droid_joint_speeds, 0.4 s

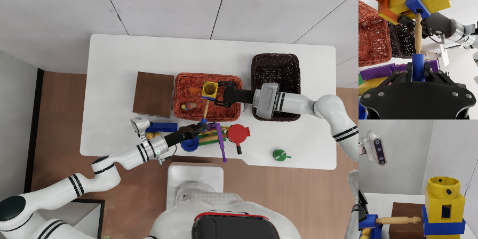R joints 48 81 48 62 143 -48 85, 430 4 259, 18 88 -43, 98 -13 14, 44. L joints -21 -59 -28 -114 -43 -19 98, 310 47 279, 44 -85 -29, -18 -40 90, 17. Camera 275 115 955, 8 1 -100, 5 -100 -1

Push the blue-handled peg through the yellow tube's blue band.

[0.00, 0.00, 0.00, 0.00, 0.00, 0.00, 0.00, 1.00, -0.16, -0.01, 0.02, 0.11, -0.03, -0.02, -0.11, 1.00]
